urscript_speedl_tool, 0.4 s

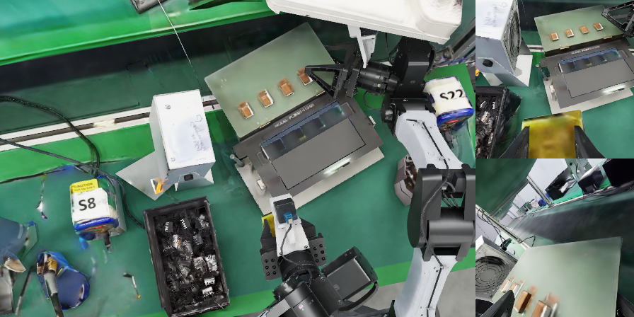R 159 1025 403, -92 16 35, 36 64 68, 93. L 73 933 74, -20 67 72, 97 1 26, 44. Camera 1177, 0 98 20, 100 0 0

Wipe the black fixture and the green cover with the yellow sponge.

speedl(in_tool([0.004, -0.022, -0.009, 0.08, -0.02, -0.11]), a=5) # right
rq_move(2) # right
speedl(in_tool([0.003, 0.001, 0.000, -0.01, -0.01, 0.01]), a=5) # left
rq_move(147) # left
